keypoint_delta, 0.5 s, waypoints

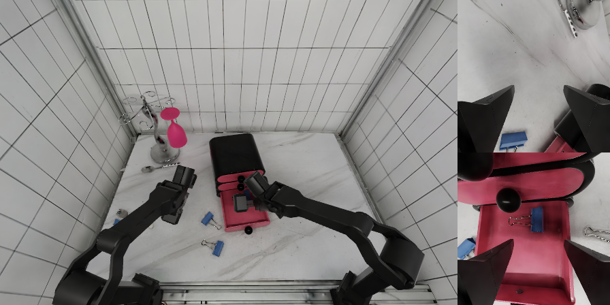R 94 718 353, -20 86 47, 98 14 17, 68. L -186 716 373, -13 85 51, 36 -43 83, 67. Camera 802, 0 77 64, 100 0 0

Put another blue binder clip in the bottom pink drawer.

R416484437522534416473501500 L500500500502498504498502496
